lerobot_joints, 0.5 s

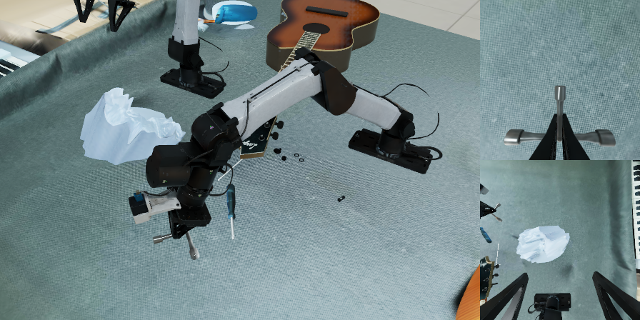R joints -12 77 97 -84 -6 -11, 273 -351 298, 44 1 -90, 0 -100 -1, 95. L joints -29 147 129 -51 4 8, 499 16 16, 27 -23 -93, -63 -78 1, 9. Camera 927 421 716, -65 -39 -66, -52 85 1
{"right_j1.pos": -12.2, "right_j2.pos": 76.9, "right_j3.pos": 97.2, "right_j4.pos": -84.5, "right_j5.pos": -5.7, "right_j6.pos": -10.7, "right_grip.pos": 100, "left_j1.pos": -29.3, "left_j2.pos": 147.0, "left_j3.pos": 129.1, "left_j4.pos": -51.5, "left_j5.pos": 4.0, "left_j6.pos": 8.4, "left_grip.pos": 9}

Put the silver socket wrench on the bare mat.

{"right_j1.pos": -12.2, "right_j2.pos": 76.9, "right_j3.pos": 97.2, "right_j4.pos": -84.5, "right_j5.pos": -5.7, "right_j6.pos": -10.7, "right_grip.pos": 100, "left_j1.pos": -29.2, "left_j2.pos": 147.4, "left_j3.pos": 129.2, "left_j4.pos": -49.7, "left_j5.pos": 4.1, "left_j6.pos": 7.9, "left_grip.pos": 0}
